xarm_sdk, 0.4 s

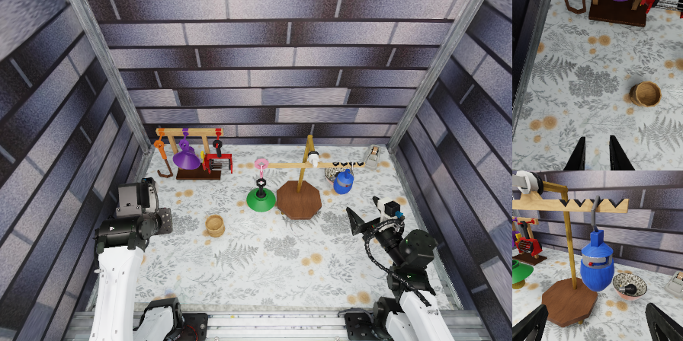R 284 -261 223, 92 39 -2, 39 -92 2, 93. L 238 334 227, 57 7 -82, 13 -99 1, 23. Camera -120 59 893, 63 0 -78, 0 -100 0
right.set_servo_cartesian([284.2, -260.6, 222.6, 138.6, -88.5, 64.2])
right.set_gripper_position(843)
left.set_servo_cartesian([238.5, 333.9, 227.1, 179.6, -34.8, 7.8])
left.set_gripper_position(204)

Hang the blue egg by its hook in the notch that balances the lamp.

finish()
